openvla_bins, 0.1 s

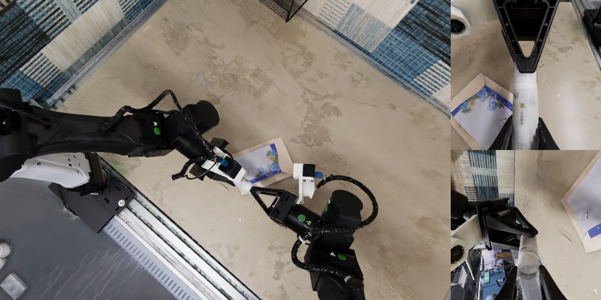R 72 96 649, -78 -45 44, 30 35 89, 24. L 19 65 679, 70 58 41, -57 81 -17, 24. Camera 771, 1 -22 -98

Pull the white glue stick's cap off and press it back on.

139 133 124 127 129 129 0 128 129 128 128 128 129 0
